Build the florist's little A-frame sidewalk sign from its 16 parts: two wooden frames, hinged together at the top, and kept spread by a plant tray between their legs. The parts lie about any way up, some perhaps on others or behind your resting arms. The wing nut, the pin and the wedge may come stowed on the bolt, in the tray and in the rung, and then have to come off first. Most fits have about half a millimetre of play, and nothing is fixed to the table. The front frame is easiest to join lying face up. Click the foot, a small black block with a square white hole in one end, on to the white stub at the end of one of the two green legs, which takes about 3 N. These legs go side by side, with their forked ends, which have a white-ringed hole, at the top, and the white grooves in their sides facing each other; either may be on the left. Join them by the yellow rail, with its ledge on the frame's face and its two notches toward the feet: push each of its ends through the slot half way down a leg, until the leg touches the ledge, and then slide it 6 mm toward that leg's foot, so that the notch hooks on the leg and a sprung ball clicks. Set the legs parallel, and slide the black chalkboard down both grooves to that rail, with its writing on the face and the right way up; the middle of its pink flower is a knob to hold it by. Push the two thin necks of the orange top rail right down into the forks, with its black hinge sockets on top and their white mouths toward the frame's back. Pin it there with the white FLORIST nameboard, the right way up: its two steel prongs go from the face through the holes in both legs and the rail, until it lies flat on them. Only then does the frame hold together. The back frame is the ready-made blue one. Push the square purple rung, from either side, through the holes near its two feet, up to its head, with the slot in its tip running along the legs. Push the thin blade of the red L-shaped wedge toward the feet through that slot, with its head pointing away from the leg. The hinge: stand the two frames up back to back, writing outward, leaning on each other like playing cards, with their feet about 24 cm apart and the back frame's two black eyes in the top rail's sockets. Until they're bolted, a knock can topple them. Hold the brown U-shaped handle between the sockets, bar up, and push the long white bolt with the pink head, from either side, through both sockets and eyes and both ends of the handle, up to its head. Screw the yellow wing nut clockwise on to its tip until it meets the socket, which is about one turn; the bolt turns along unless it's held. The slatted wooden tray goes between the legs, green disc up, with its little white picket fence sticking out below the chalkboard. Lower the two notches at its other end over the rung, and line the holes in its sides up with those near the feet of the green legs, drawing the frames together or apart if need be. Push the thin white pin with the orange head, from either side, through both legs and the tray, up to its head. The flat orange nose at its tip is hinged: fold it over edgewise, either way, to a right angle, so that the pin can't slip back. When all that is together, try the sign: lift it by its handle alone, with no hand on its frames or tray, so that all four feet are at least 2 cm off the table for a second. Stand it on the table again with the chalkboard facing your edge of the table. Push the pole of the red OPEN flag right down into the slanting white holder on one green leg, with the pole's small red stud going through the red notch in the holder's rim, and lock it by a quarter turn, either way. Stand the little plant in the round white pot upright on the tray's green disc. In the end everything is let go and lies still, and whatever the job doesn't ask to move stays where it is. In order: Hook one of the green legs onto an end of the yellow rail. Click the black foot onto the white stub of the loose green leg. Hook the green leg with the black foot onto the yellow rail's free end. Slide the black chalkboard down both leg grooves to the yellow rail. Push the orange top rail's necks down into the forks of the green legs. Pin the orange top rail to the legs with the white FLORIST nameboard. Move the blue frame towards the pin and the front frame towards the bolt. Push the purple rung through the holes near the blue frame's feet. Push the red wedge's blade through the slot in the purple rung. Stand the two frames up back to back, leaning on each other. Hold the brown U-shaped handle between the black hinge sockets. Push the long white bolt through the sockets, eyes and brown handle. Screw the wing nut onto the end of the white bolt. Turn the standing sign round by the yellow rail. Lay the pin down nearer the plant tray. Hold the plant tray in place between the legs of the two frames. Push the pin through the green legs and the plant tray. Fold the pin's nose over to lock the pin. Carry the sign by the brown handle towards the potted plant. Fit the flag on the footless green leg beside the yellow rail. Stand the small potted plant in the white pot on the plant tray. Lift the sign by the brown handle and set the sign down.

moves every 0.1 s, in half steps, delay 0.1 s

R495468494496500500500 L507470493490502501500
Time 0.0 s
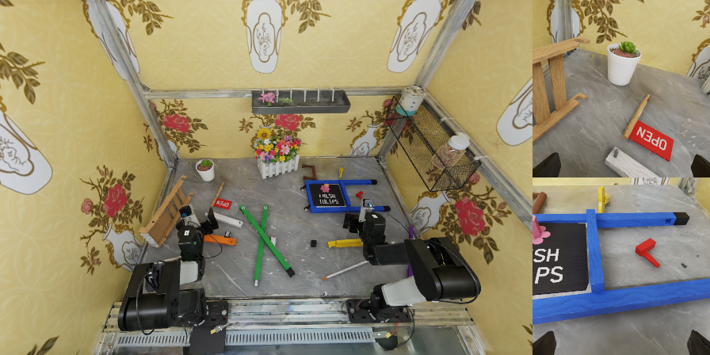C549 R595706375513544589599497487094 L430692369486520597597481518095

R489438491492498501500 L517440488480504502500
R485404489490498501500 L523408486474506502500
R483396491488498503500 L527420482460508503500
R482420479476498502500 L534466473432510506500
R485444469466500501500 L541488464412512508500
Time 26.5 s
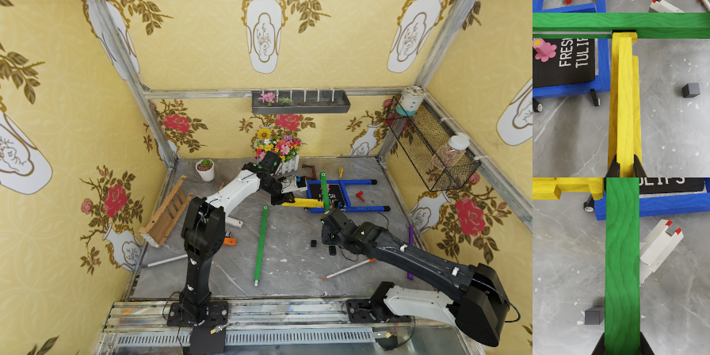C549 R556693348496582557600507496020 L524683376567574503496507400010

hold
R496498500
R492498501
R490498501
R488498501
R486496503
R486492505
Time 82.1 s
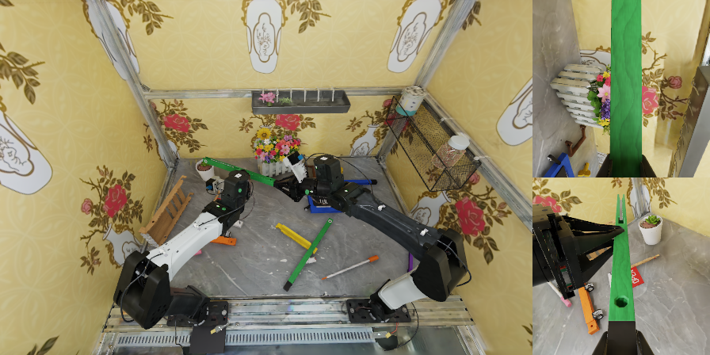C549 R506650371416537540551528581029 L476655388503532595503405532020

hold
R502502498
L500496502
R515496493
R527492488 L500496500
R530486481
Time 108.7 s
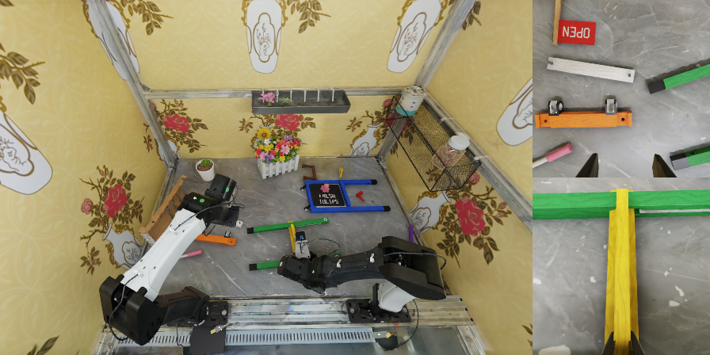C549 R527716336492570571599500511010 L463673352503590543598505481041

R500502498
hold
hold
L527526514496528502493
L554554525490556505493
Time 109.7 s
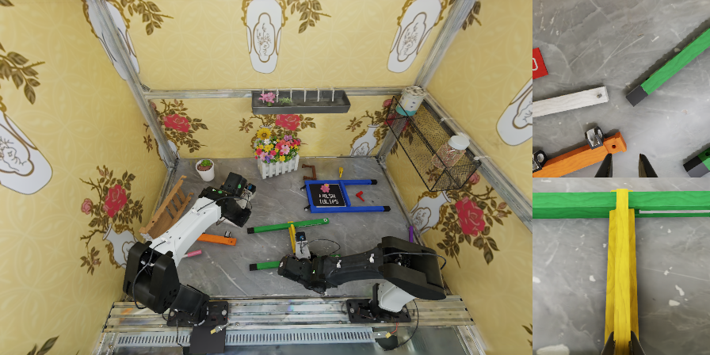C549 R527716336491570571599500512010 L475689359516594529580506440019

L596606498499616486493
L589600488502610482487
L587594484506608477491
L565566480504580480500
L540536478503552484500
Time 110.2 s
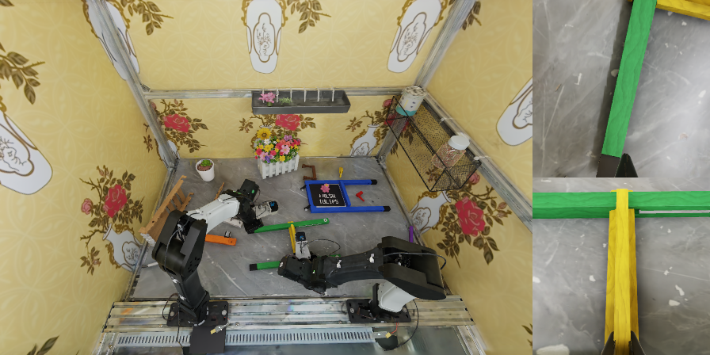C549 R527716336491570571599500512010 L490709362533594511528501404000

L522508480501528488500
L516502481499518490500
L510504477495512492500
L508506477494510495500
L506506477494506497500
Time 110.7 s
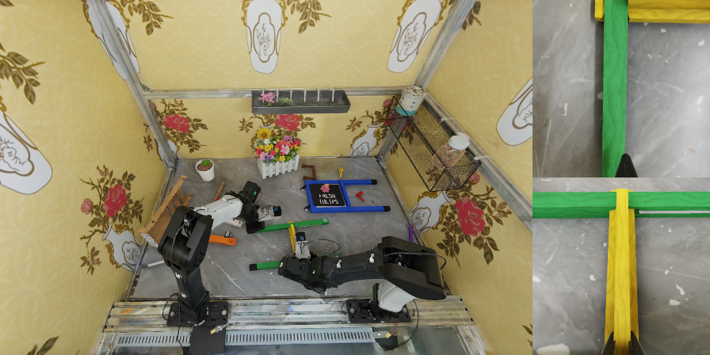C549 R527716336491570571599501512010 L493711362539592509514503401000

L503504484496504496500
L501504488
L500500496
L500496502
L498496504
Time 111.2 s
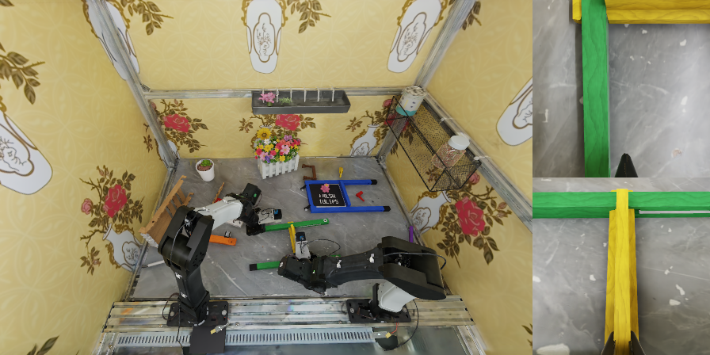C549 R527716336491570571599501512010 L494713359541591504511500401000

L498496504
L498496502
L500496502
L500496502
L500496502
L500496502
L500496502
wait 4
L500516502
L500532502
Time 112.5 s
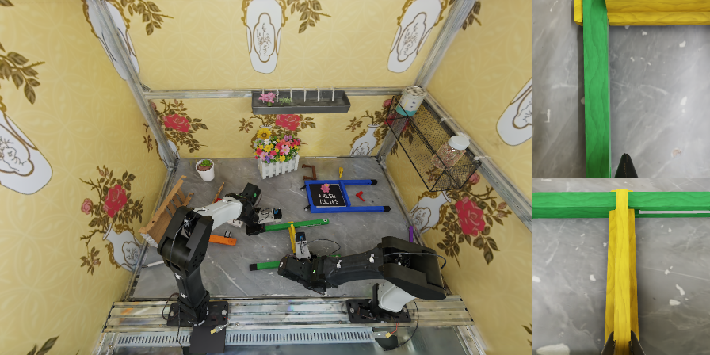C549 R527716336491570571599501512010 L494712359541591505511501401000

L500546504
L500556504498498500500
L501550508
L499544510
L499530510
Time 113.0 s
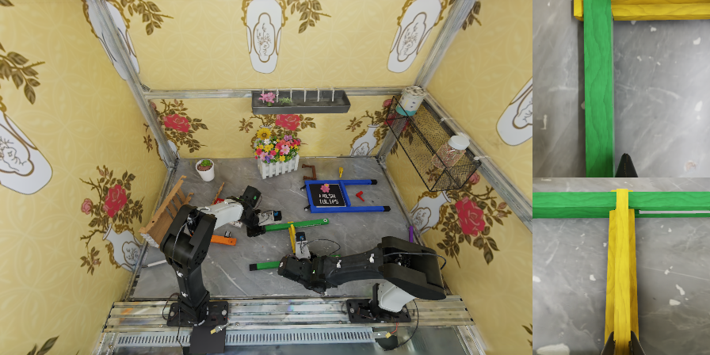C549 R527716336491570571599501512010 L495717360542590507511503401000

L499524508
L499516506
L499512506
L498500504
L498486502
L498472498
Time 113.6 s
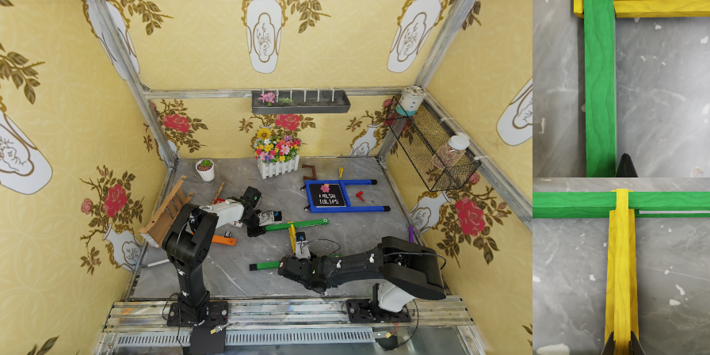C549 R527716336491570571599501512010 L495718361542591507511502401000

L498462496
L498466496
L498476498
L498490498
L498498498
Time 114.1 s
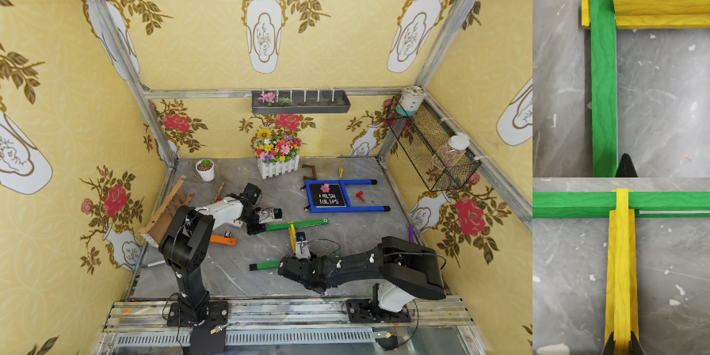C549 R527716336491570571599501512010 L495713361542590507511503401000

hold
hold
hold
hold
hold
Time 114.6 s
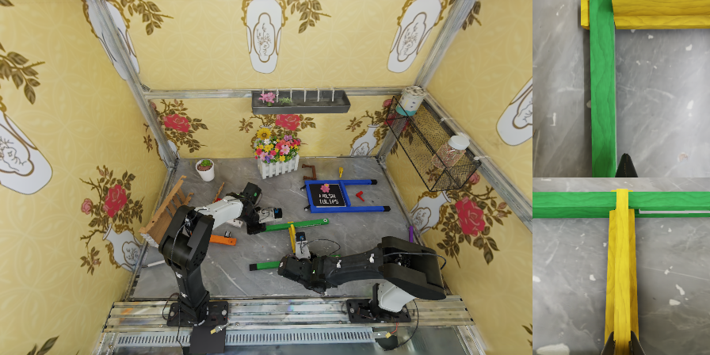C549 R527716336491570571599500512010 L495712360542591506511501401000

hold
R500500500500500500522
R500500500500500500522
R500500500500500500518
hold
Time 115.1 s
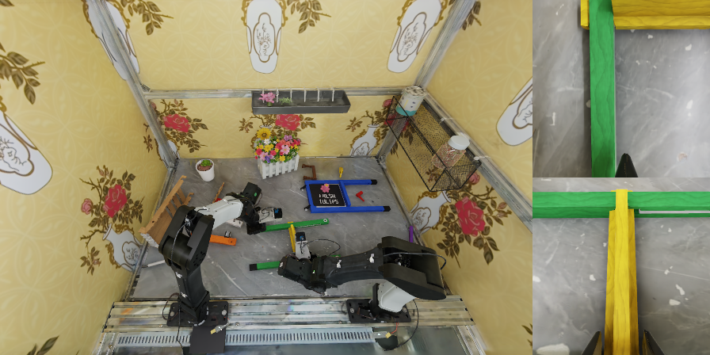C549 R527716336491570571599500512031 L495712360542591506511501401000

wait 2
R501486484
R503470468
R505458459
R507452463
R508466481500506502500
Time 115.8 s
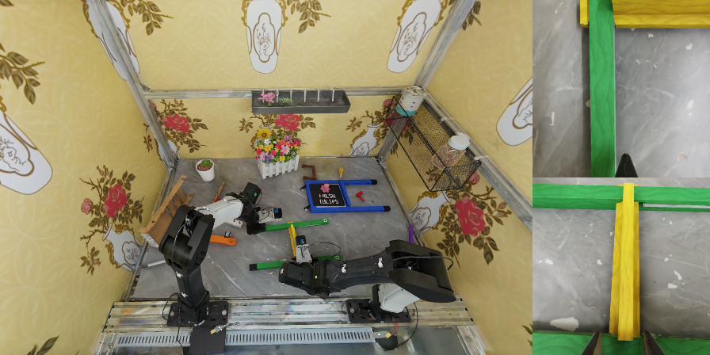C549 R527713331489571570599500515031 L495713360541591505511501401000

R509482493500508500500
R508492501502508498500
R502494504
R498492504
R496494504
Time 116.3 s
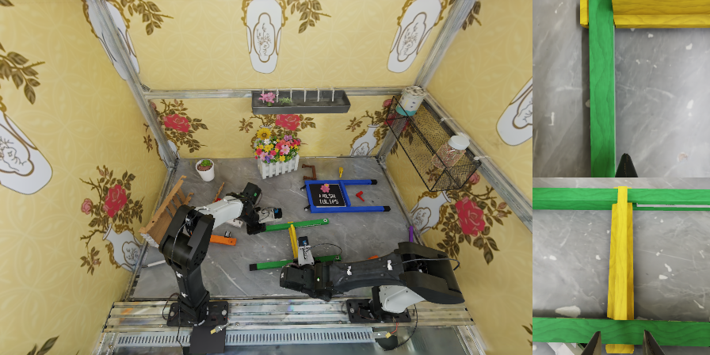C549 R528710328491571570599500513031 L495713360541591505511501401000

R496496504
hold
hold
hold
hold
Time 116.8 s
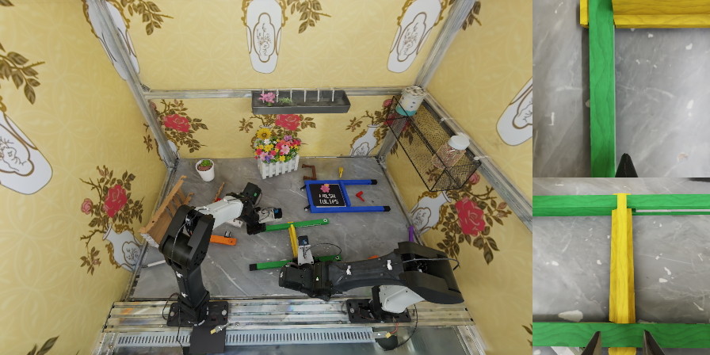C549 R528709329491570571599501511031 L495713360541591505511501401000

hold
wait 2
R513478533500512502500
R524456566502526504500
R538436591505536506500
R549428598506538503500
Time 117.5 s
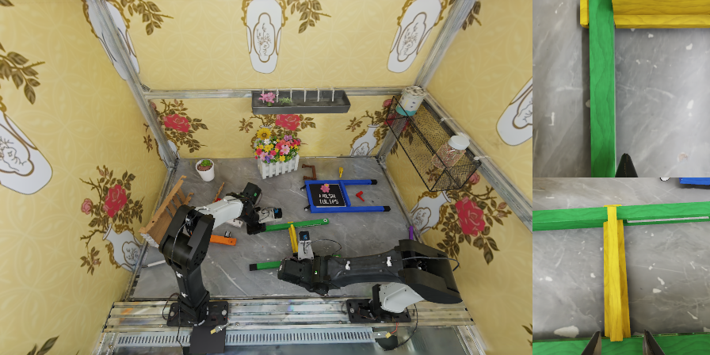C549 R529706335496570572600502503031 L495713360542591505511501401000

R567422597508540501500
R579416600508542499500
R583426601502536498500
R581440603494528497500
R563476599481508494500
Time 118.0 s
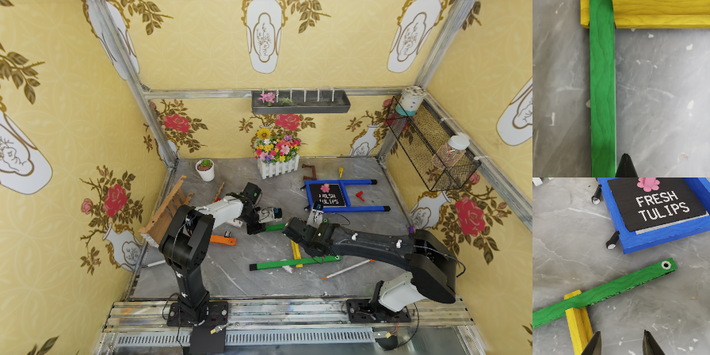C549 R542692357517566573596506472031 L495713360542591505511501401000

R541508597469492495500
R523544604458472498507
R516560617452460504507
R519556627461450513507
R520546633470444521500
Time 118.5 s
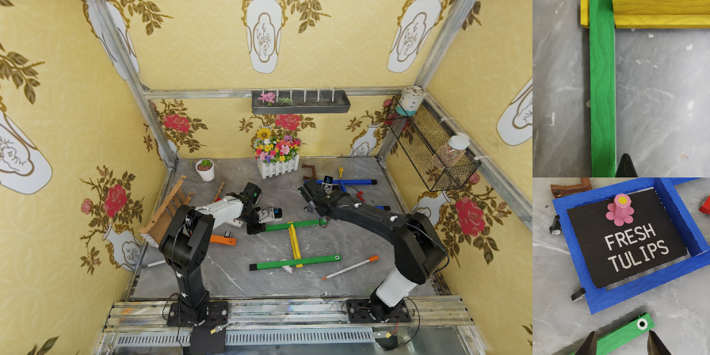C549 R556694380522578558595496468038 L495713360542591505511501401000

R521536621482440524500
R520526613490442523500
R525518602498442522505
R531514602504444524505
R512504571508456519500
